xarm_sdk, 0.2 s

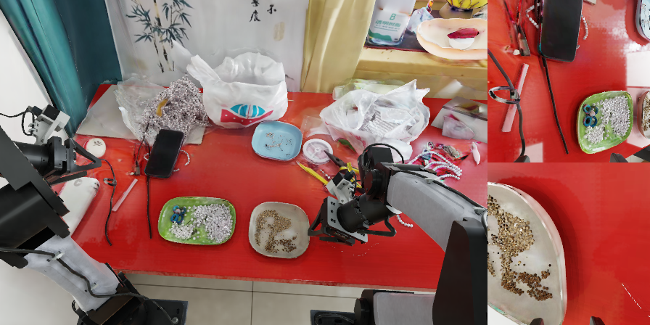R 186 -142 47, 3 49 -87, -9 -87 -49, 30. L 250 348 160, 41 -56 -72, 0 -79 61, 53. Camera -120 3 699, 60 4 -80, 6 -100 0
right.set_servo_cartesian([186.3, -142.1, 47.2, -150.4, 1.1, -5.4])
right.set_gripper_position(276)
left.set_servo_cartesian([250.3, 347.7, 159.6, 139.6, -18.9, 15.3])
left.set_gripper_position(486)

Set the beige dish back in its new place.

right.set_servo_cartesian([187.9, -138.4, 38.4, -150.3, 0.8, -5.2])
right.set_gripper_position(278)
left.set_servo_cartesian([250.3, 347.7, 159.8, 139.6, -18.9, 15.3])
left.set_gripper_position(494)
